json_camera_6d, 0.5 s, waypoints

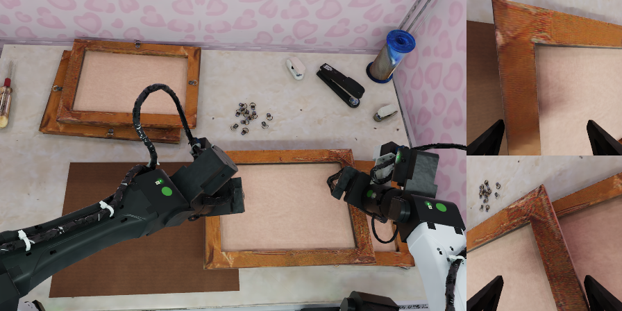R 247 73 805, -27 -9 96, 85 44 28, 90. L -27 89 774, 32 11 94, 94 -15 -31, 91. Camera 863, 9 -43 -90
{"right": {"position": [0.247, 0.073, 0.805], "rotation": [0.449, -0.892, 0.046, 0.851, 0.443, 0.280], "gripper": 0.090}, "left": {"position": [-0.027, 0.089, 0.774], "rotation": [-0.111, -0.982, 0.154, 0.940, -0.154, -0.306], "gripper": 0.091}}

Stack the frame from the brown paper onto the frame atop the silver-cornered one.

{"right": {"position": [0.284, 0.072, 0.789], "rotation": [0.429, -0.894, 0.134, 0.794, 0.443, 0.416], "gripper": 0.090}, "left": {"position": [0.114, 0.056, 0.744], "rotation": [-0.144, -0.984, 0.104, 0.888, -0.175, -0.426], "gripper": 0.090}}
